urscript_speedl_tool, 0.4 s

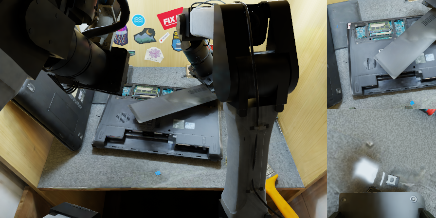R 164 487 495, 49 87 10, 48 -17 -86, 73. L -91 288 312, 14 80 58, 97 0 -23, 46. Camera 550, 1 77 64, 100 -1 0

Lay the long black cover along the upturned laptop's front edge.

speedl(in_tool([-0.067, 0.030, -0.002, -0.44, -0.03, 0.56]), a=5) # right
rq_move(82) # right
speedl(in_tool([0.000, 0.000, 0.000, 0.00, 0.00, 0.00]), a=5) # left
rq_move(128) # left
